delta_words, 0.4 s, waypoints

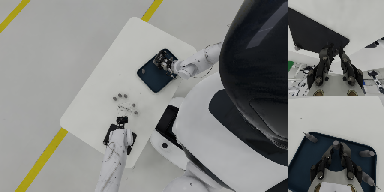R 87 920 416, -72 54 45, 53 0 85, 19. L -101 920 -98, 1 100 -8, 99 0 13, 14. Camera 972, 0 98 18, 100 0 0

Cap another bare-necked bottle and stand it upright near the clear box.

R left 52 up 42 near 74 ccw 19 close 19 L right 5 up 100 away 64 tipaway 21 cw 5 tipleft 2 close 14
